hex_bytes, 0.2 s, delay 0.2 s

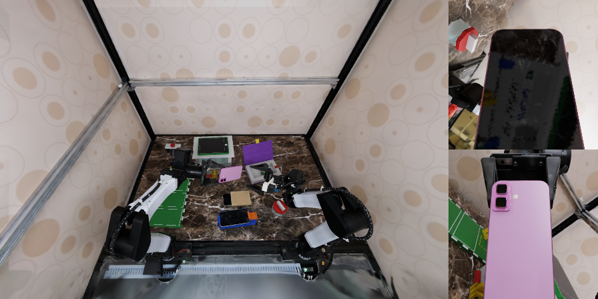R 126 670 398, -98 -8 16, 16 -78 61, 94. L -16 643 395, 97 24 4, 17 -78 60, 71. Camera 887, 0 76 64, 100 0 0

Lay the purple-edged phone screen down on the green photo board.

8097FB80080C80D7FD0027FE80C7FA7FD7F98075E0
